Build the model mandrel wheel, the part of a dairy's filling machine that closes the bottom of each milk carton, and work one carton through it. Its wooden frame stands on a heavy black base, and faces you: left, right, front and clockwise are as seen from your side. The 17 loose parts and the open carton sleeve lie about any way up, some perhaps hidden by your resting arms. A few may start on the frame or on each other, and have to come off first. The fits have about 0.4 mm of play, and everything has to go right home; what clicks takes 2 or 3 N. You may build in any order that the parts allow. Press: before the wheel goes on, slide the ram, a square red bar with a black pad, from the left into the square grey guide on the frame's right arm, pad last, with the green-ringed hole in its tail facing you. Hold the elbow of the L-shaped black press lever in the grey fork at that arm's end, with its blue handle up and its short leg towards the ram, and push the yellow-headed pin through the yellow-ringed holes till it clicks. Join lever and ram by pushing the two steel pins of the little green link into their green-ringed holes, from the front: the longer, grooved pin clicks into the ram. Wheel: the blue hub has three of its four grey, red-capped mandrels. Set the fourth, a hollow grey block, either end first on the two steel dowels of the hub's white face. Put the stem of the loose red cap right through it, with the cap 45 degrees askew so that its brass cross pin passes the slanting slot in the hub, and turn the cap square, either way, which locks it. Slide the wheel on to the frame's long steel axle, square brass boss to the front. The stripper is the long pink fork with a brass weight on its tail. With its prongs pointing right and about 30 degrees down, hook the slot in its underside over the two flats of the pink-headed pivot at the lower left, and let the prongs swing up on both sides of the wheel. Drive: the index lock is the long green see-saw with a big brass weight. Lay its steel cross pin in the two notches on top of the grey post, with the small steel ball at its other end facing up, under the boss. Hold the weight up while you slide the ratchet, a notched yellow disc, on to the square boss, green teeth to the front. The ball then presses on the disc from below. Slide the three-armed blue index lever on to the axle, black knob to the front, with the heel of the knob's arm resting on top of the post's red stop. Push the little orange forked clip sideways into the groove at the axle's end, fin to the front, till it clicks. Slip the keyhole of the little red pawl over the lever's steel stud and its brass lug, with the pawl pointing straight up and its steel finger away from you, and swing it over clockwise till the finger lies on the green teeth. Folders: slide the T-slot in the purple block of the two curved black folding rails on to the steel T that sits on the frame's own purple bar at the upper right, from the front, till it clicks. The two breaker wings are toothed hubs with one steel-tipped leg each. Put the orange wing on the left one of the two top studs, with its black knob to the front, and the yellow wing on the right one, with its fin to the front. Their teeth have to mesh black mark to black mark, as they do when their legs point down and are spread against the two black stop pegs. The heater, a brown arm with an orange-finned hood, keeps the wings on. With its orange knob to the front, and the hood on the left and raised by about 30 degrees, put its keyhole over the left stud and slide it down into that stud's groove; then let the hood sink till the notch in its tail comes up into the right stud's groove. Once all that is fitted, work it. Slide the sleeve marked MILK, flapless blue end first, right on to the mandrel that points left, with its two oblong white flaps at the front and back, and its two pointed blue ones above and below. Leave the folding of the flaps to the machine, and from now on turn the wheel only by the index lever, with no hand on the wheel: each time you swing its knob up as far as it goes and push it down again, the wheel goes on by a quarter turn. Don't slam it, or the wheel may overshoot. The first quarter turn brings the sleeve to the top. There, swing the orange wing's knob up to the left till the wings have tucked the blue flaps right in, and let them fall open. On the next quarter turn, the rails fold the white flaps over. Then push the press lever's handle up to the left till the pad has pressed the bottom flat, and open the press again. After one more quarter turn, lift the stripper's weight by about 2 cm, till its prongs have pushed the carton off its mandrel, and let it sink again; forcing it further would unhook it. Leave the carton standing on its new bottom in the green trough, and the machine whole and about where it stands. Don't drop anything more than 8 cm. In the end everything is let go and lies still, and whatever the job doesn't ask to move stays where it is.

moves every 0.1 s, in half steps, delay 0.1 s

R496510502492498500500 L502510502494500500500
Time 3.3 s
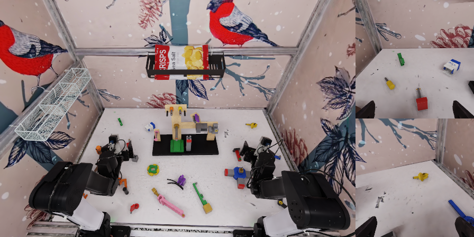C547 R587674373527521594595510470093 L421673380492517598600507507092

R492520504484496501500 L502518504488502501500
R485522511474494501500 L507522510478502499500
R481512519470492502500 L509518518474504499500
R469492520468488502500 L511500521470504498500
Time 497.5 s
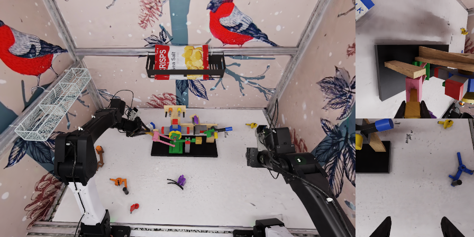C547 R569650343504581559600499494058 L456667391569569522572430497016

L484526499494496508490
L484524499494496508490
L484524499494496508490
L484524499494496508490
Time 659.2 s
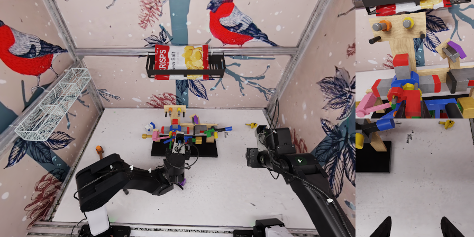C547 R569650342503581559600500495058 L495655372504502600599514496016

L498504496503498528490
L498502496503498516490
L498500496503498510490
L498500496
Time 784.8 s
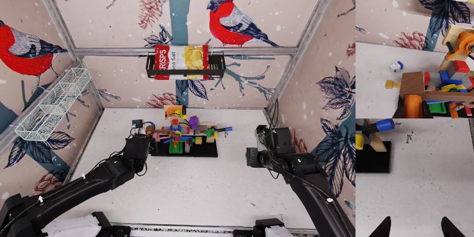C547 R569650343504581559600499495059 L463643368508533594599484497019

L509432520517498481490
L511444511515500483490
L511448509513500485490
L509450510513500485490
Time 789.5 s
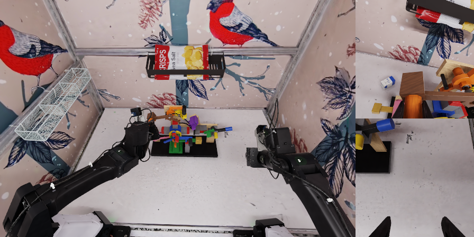C547 R569650343504581559600499495059 L464635379509525596597474497020

L504502506
L502502504
L502504504
L502504504
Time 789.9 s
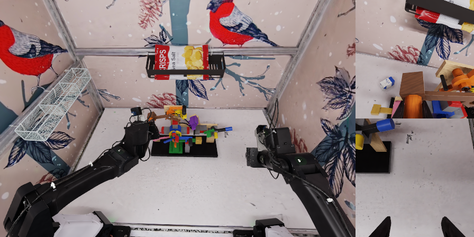C547 R569650343504581559600499495059 L465635380510524596597474497020

L502504504
L500504502
L500504502
L500504502
L500504502
L500504502
L500504502
L502504502
L502504502
L502504502
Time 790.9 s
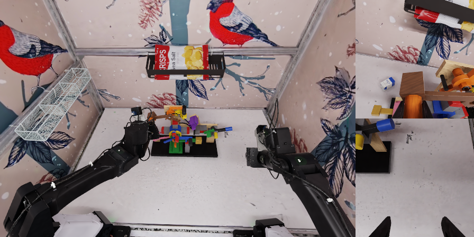C547 R569650343504581559600499495059 L465635380510525596597475496020

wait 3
L500500502
L500498504
L500498504
L500496506
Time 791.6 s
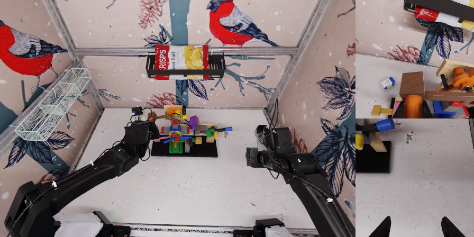C547 R569650343504581559600499495059 L465635380510525596597476496020

L500496504
hold
hold
hold
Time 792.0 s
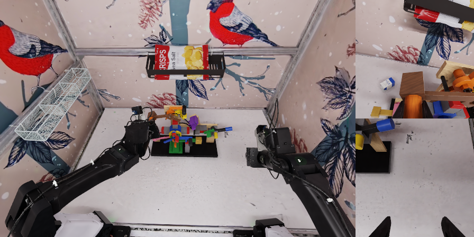C547 R569650343504581559600499495059 L465635381510525596597476496020

hold
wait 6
L500502502
L500502504
L500502506
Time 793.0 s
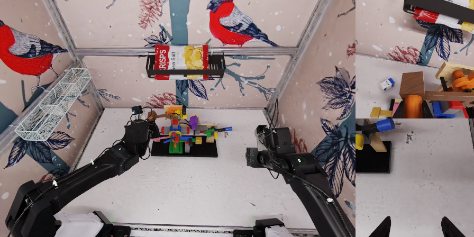C547 R569650343504581559600499495059 L465635381510525596597475496020

L500500506
L500498508
L502498508
L500498508
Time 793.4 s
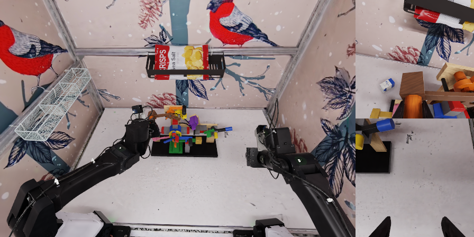C547 R569650343504581559600499495059 L465635382510525596597476496020

L501500510
L500500508
L500500506
hold
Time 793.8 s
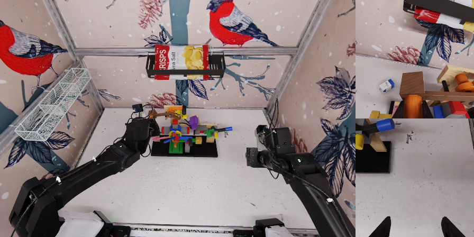C547 R569650343504581559600499495059 L465635384510525596597476496020

hold
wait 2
L500498502
hold
L498502502
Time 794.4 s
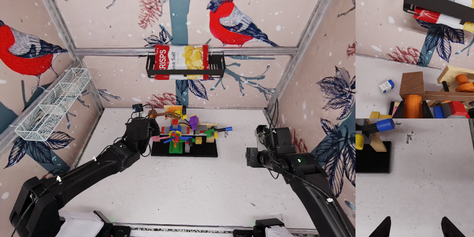C547 R569650343504581559600499495059 L465635384510525596597476496020

L498506502
L496508502
L494512502
L492516500
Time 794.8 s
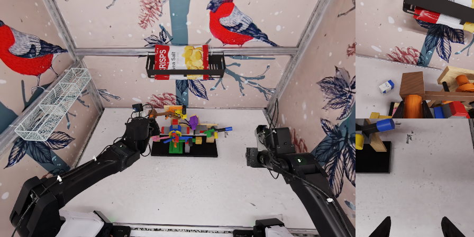C547 R569650343504581559600499495059 L465635384511525596597476495020

L490520501
L490522499
L490522499
L490522497
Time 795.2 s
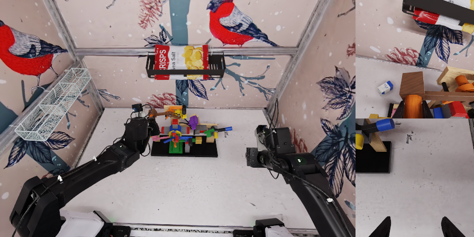C547 R569650343504581559600499495059 L465635385512524596597475494020

L490522497
L488522497
L488520497496496504490
L490520497496496504490
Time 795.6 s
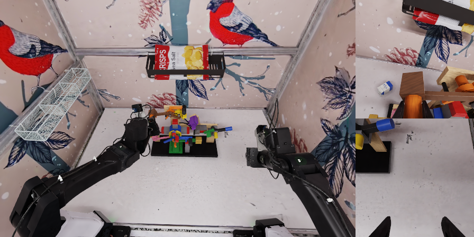C547 R569650343504581559600499495059 L465635385512523596597475494020

L488520497496496504490
L488520497496496504490
L488520497496496504490
L488520497496496504490
L490520497496496502490
L490520497
L490518497496496502490
L490516497496496504490
L490516497496496504490
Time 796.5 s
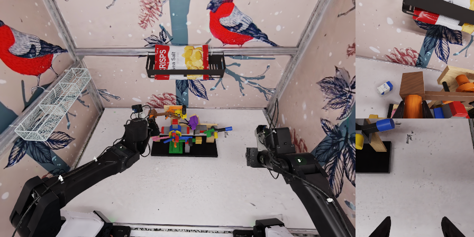C547 R569650343504581559600499495059 L465636385512523597596474494020

L490516497496496504490
L490518497496496504490
L490518497496496504490
L490516497496496504490
L492514498496496504490
L492514498496496504490
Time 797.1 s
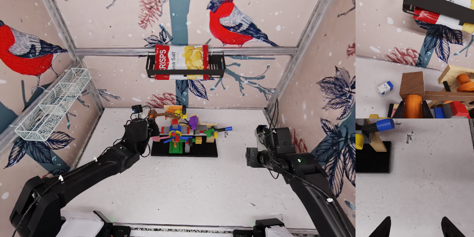C547 R569650343504581559600499495059 L465636385512523597596474494019

L492514496496496504490
L492514498496496504490
L492514498496496502490
L492514498496496502490
L492514498496496502490
L494508498
L496504500498498500490
L494508500
L492512500496498502490
L492512500
L490514501496496502490
L490514501496496502490
L490514501496496502490
L490514501496496502490
L490514501496496502490
L490512501496496502490
L490512501496496502490
L490512501496496502490
L490512501496496502490
L490512501496496502490
L492512500496496502490
L494508500
L496504498498498502490
L494506498
L492510498496498502490
L492510498
L492508498
L494508498
L494506498
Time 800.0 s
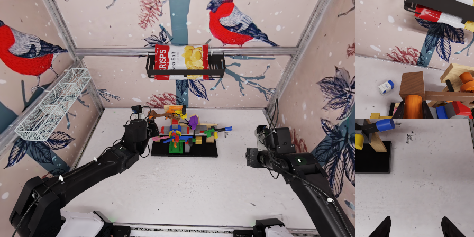C547 R569650343504581559600499495059 L464637385512524596597475494019

L494506498
L494504498
L494506498
L494506496
L494506496
L494504496
L494506496
L494504498
L494506498
L494506498
L494504496
L494504496
L494504496
L494504496
L494504498
L494504498
L496506498
L496504498
L496504498
L494506498
L496506498
L494504498
L494504498
L500504498500498494490
L504502500501500486490
L506508502501500474490
L510512501500500466490
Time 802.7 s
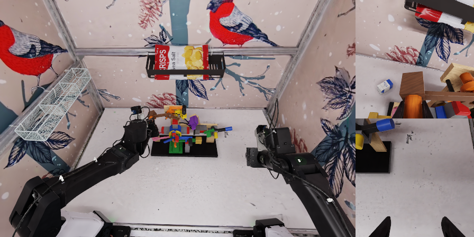C547 R569650343504581559600499495059 L464638385513523596596471494019

L512516501500500458490
L514518503500498454490
L516518503499500450490
L518518503499500452490
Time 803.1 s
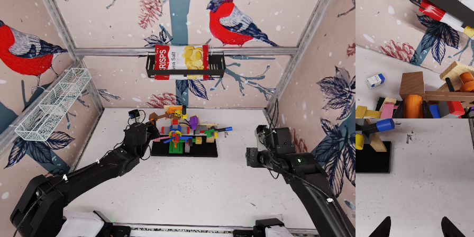C547 R569650343504581559600499495059 L465641384516522596589455495020

L516510503502500462490
L514508503502500468490
L514506501501500474490
L514508501501500474490
